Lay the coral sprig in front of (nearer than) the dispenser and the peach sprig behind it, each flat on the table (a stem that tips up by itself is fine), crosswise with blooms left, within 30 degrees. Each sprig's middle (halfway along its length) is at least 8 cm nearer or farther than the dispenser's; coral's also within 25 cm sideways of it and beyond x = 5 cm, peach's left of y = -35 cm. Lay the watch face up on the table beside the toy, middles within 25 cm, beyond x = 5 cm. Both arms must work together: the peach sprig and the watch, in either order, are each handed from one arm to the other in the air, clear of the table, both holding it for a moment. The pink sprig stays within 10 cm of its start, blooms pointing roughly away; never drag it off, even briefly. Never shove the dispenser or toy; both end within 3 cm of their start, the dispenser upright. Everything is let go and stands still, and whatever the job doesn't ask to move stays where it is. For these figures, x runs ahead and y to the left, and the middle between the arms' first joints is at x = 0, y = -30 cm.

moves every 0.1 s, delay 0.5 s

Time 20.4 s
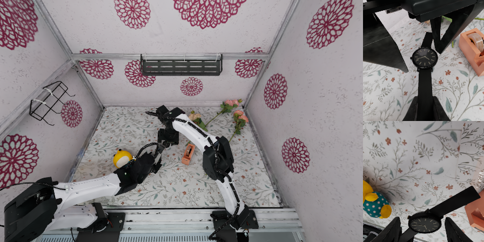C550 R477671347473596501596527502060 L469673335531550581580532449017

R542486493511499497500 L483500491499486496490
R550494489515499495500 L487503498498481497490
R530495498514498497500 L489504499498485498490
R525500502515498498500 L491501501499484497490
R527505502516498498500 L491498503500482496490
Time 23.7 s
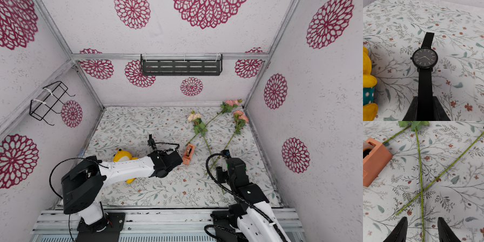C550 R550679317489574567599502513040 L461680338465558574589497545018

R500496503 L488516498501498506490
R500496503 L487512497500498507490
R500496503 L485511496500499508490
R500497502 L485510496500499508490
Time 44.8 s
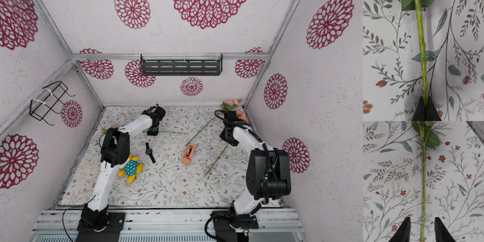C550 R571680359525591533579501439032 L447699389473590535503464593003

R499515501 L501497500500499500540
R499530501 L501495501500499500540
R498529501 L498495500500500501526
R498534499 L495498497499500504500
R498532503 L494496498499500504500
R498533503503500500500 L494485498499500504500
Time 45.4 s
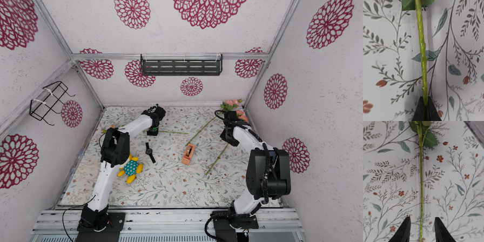C550 R572680359526591532579500438032 L448698389474590535502464593009

R499532503 L493476498499500504500
R499522503503500500500 L494474500500501505500
R499511504504500500500 L494470503502501505500
R499504503503500500500 L493471503503501505500
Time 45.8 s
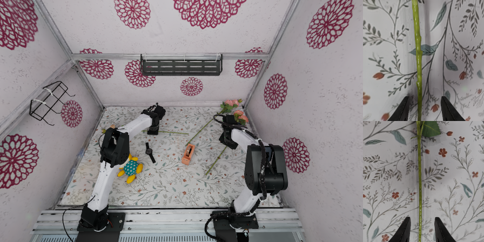C550 R572689359526592530579498438032 L449697390477590536500463593041

R499503501 L492471503503500505500
R499504499 L493470504504500505500
R499504498 L493470505505500505500
R499504498 L493471505505500505500
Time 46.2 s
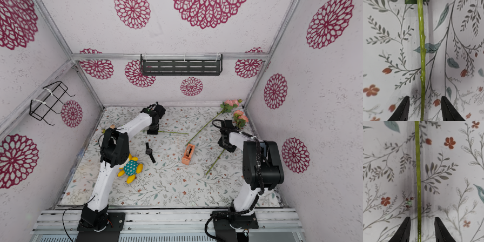C550 R572698359526592530578498438032 L450695388478592532500467594041

R499504498 L492472505505500505500
R499503498 L493472506505500505500
R499502499 L493473506505500505500
L493476506505500505500
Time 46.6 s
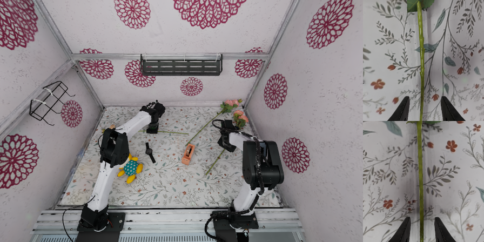C550 R572698360526591532578500438032 L450691387478592531500468595041

L493480506505500505500
L493482506505500505500
L493482507505500505500
L493482507505500505500
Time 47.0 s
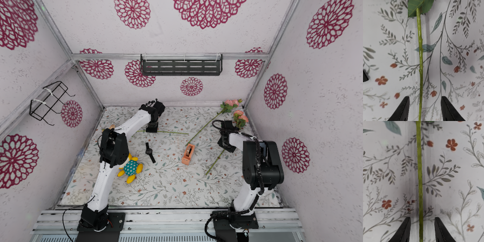C550 R572698359526591532578500438032 L449688387478592531500468595041

L493483507505500505500
L493488505504500505500
L494493503503501504500
L496498502501501503500
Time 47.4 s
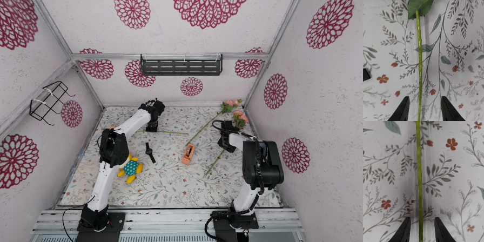C550 R572699359526591532578500438032 L449687387477592531500469595041

L498501501
L500504500
L501504500
L501504500
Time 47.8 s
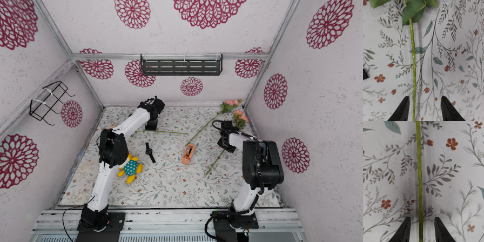C550 R572699359526591532578500438032 L448683388475591534500465594041

L501504500
L501504500
L501504500
L501504500
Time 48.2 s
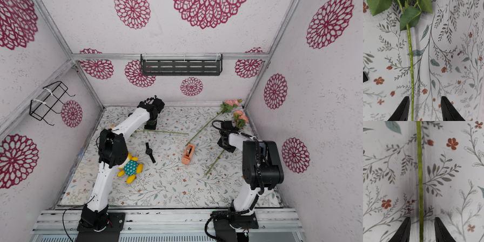C550 R572699359526591532578500438032 L447682389473590535501464593041

L501504500
R500500499500500500468 L500504500
R500500500500500500468 L500504500
R500500500500500500488 L501504500
L501504500
L501504500
L500503500
R500486500 L489494491
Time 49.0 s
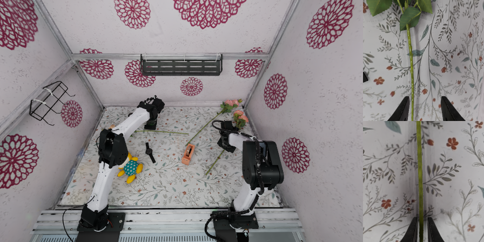C550 R572699359526591532578500438008 L447682389473590535501464593041

R500472500 L478484483
R500461500 L475478479
R500454501 L478465487503500498500
R500453503503500500498 L484464495506500497500
R500458503504500500498 L489473495504500497500
R500465501 L490483492
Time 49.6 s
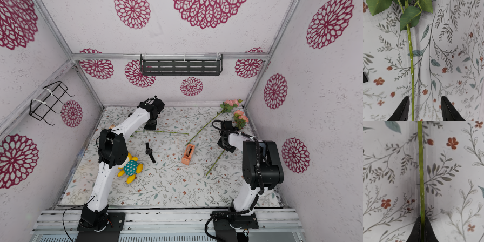C550 R572699359526591531578499438003 L447684387473590534502465594041

R500471501 L491486493
R501472503503500500497 L493487494
R500472505504499500497 L495485497
R500471506505499500497 L496485497
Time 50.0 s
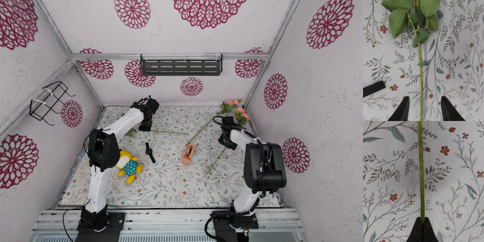C550 R572690359526592530578498438003 L441678383472590534502465594041

R500471506505500500497 L496486497
R501470506505500500497 L496486497
R501472507506499500497 L496486497
R501476506506499500497 L497487499
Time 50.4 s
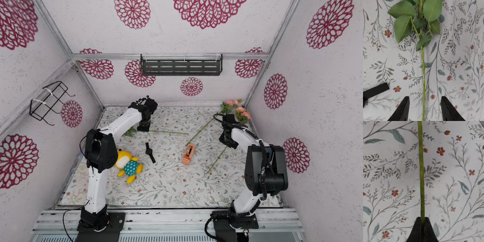C550 R572686358526593528578497438003 L439677382472590533502466594041

R501479505506499500497 L498492499
R501480506505500500497
R501481506505500500497 L500503499
R501480506505499500497 L500503499
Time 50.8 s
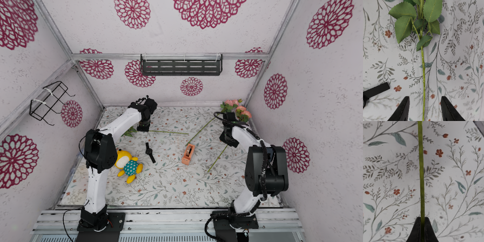C550 R572683358526593527578497438003 L439676381473590534502466594041

R501482506505499500497 L500502500
R501487504504500500497 L500502500
R500495502 L500502499
L500502500
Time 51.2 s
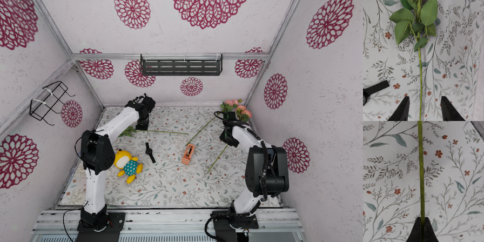C550 R572682358526593528578497438003 L438673381474590535501464593041

R500503500 L500502500
R500503500 L500502500
R500503500
R500503500
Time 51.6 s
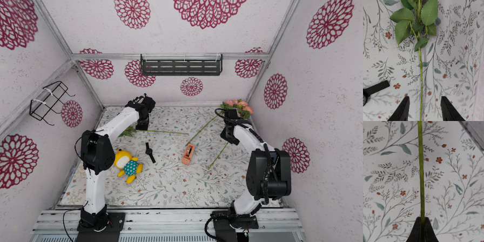C550 R572677359526591532578500438003 L438673381474590535501464593041

R500503500
R500503500
R500503500
R500502500
R500502500
R497497494499494500497
R494491489499488500497
R490485480500481501498
R487479473500477501498
R486478469500474501498
R485481470500472501498
R486489470498471501498
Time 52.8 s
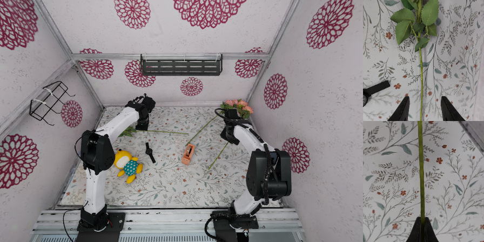C550 R572677359525591533580499440003 L438673381474590535501464593041

R486494471498471501498
R485496473498471501497
R485497473498470501497
R484498474499470501497
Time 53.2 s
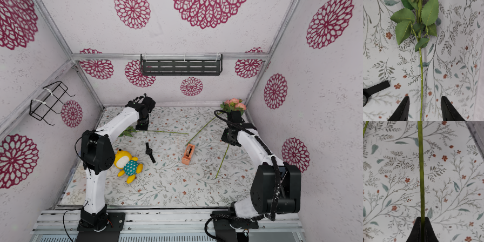C550 R568670353518590539591500458003 L438673381474590535501464593041

R484499474499470502497
R484501473499470502497
R483501473499469502497
R482502472499469502497
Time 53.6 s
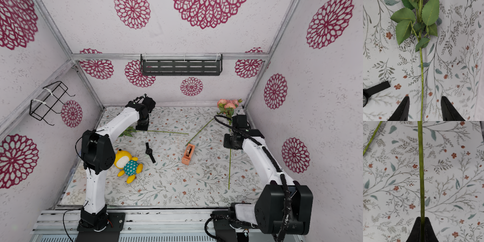C550 R565667345508591541599499483003 L438674381474590535501464593041

R481503471499469503497
R481503470499469503497
R481503470499469503497
R480503470499469504497
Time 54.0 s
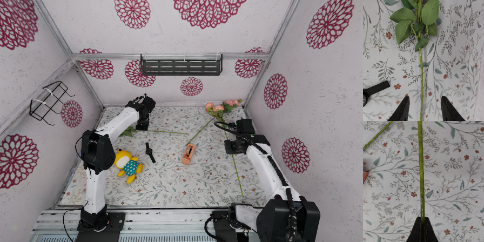C550 R563666338497591541599498510003 L438674381474590535501464593041

R480503469499469504497
R480504468499469504497
R479504468499469504497
R479504468498470505497
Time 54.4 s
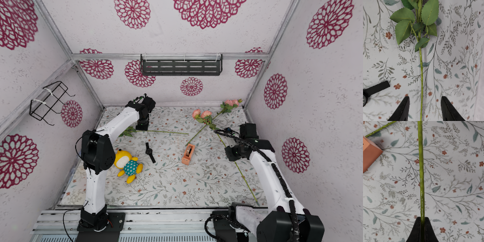C550 R560667331487591538593497537003 L438674381474590535501464593041

R480504468498470505497
R480505468498470505497
R481506468498470505497
R481508469498470506497
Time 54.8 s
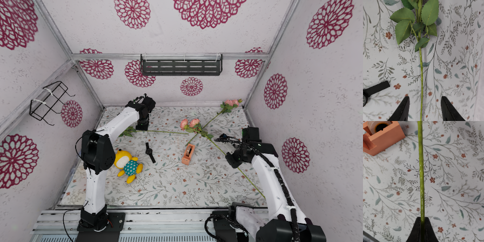C550 R557667324478592533579497561003 L438674381474590535501464593041

R482509470497470506497
R480518467497471506497
R479527464497472506497
R481538467496477506497
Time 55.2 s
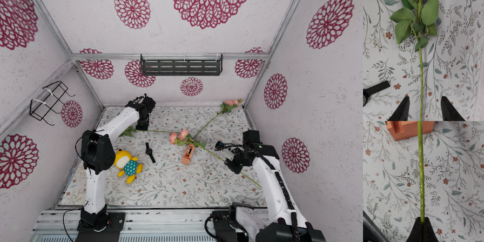C550 R554668318471592525559497581003 L438674381474590535501464593041

R483539476499481506497
R486536487501485506497
R487527493501489506497
R488522496501491506497
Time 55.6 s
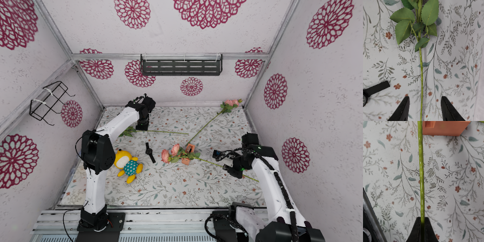C550 R551672311465592516535497594003 L438674381474590535501464593041

R489519496501493506497
R489519494500495506497
R489517493499496506497
R489513493499497506497
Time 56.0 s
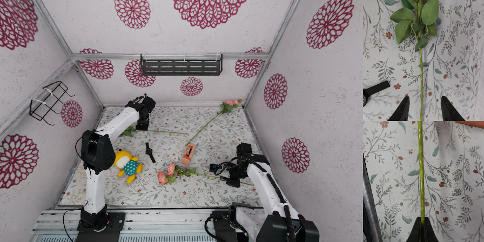C550 R549684304463593506518501598003 L438674381474590535501464593041

R489511493498498506497
R489510492498498506497
R489510491497499506497
R489510491497499506497
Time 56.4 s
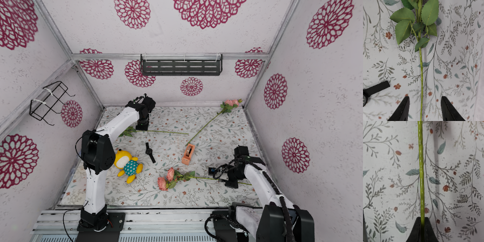C550 R549691304463593506512499599004 L438674381474590535501464593041

R489508491497499506497
R490506490496499506497
R491504490496499505497
R492503489496499505497
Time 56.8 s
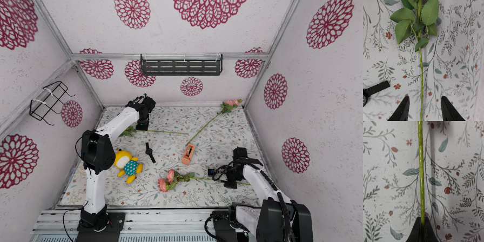C550 R549695305463593507511497599004 L438674381474590535501464593041

R492503489496499505497
R492503488496499505497
R493502490496500504497
R494500493497500504497
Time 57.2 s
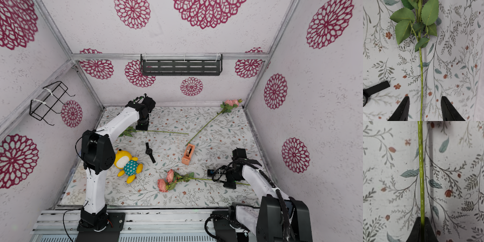C550 R548696305462592507510497599004 L438674381474590535501464593041

R495499495498500503497
R497499496
R498499496
R499500498
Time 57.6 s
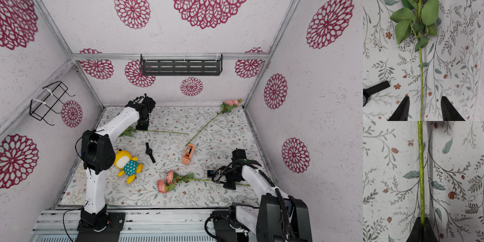C550 R547697304461592505510498600004 L438674381474590535501464593041

hold
hold
hold
hold
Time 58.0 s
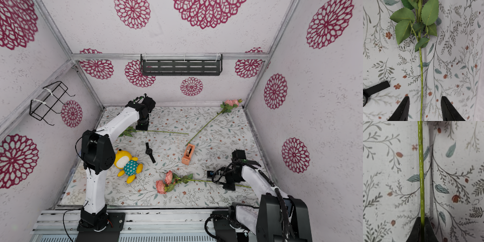C550 R546697303458591504510500600004 L438674381474590535501464593041

R501500500500500499535
R501500500500500499535
R501500500500500499524
hold
hold
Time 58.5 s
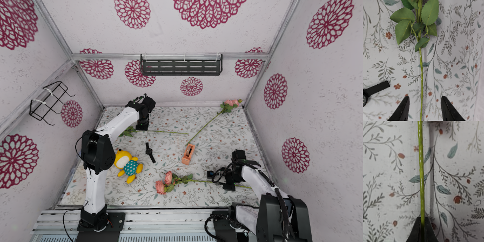C550 R546697303458590503509501600004 L438674381474590535501464593041

hold
R502487500
R502474500
R506454502
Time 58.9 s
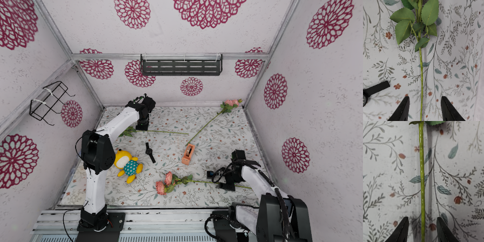C550 R546697303457590503509501600037 L438674381474590535501464593041

R509441503
R519440499
R527444493497500500500
R526458488495499500500
R520469486495496500500
R511484487495495500500
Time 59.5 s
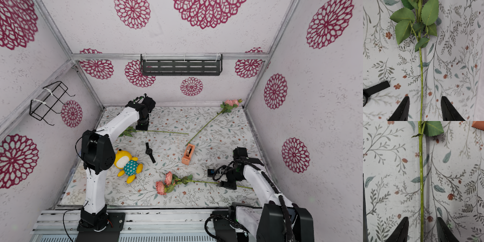C550 R546688304458590505509499600037 L438674381474590535501464593041

R506492490496496500500
R504497494498497499500
R504498497
R505498499
